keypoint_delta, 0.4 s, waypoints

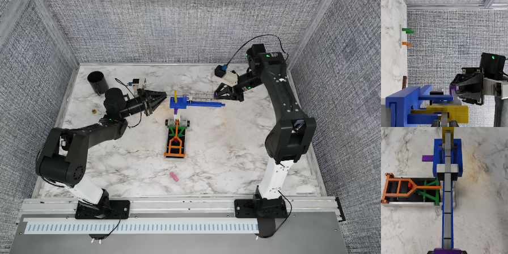R 114 677 515, -76 65 2, 3 1 100, 19. L -91 699 524, 90 1 44, 2 -100 -1, 8. Camera 923, 2 87 48, 100 -2 0

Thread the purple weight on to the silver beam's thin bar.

R489501503499498521498498482 L500500500500505500500496500
